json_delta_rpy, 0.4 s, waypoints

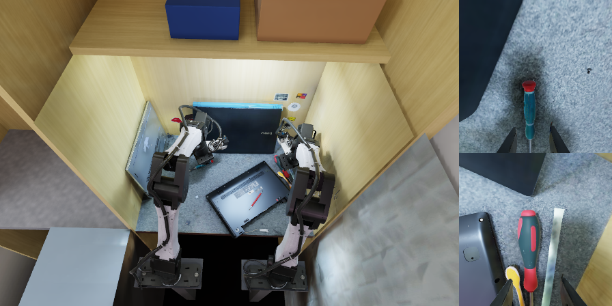R 423 -251 67, 34 6 -94, 39 -92 9, 44. L 437 91 52, 13 -12 -99, -88 -47 -6, 29. Camera -146 -5 973, 56 -1 -83, 2 -100 2

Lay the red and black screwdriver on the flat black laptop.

{"right": {"position": {"x": -8.1, "y": 5.7, "z": -10.2}, "rotation": {"roll": 0.8, "pitch": 1.2, "yaw": 0.3}, "grip": 0.47}, "left": {"position": {"x": 4.4, "y": 2.3, "z": 6.0}, "rotation": {"roll": -0.2, "pitch": -0.9, "yaw": 0.1}, "grip": 0.33}}
